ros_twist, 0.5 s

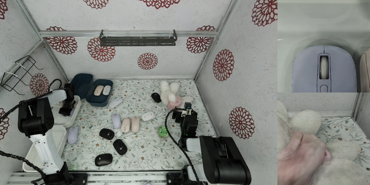R 361 -346 123, 95 -18 -24, -17 -98 7, 91. L 411 447 29, 4 47 -88, 100 -6 1, 58. Camera -59 -62 796, 64 0 -77, -1 -100 0

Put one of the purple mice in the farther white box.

right_twist: {linear: {x: 0.000, y: 0.000, z: 0.000}, angular: {x: 0.00, y: 0.00, z: 0.00}}
right_gripper: {position: 0.091}
left_twist: {linear: {x: 0.003, y: 0.000, z: 0.000}, angular: {x: -0.01, y: -0.01, z: 0.00}}
left_gripper: {position: 0.070}
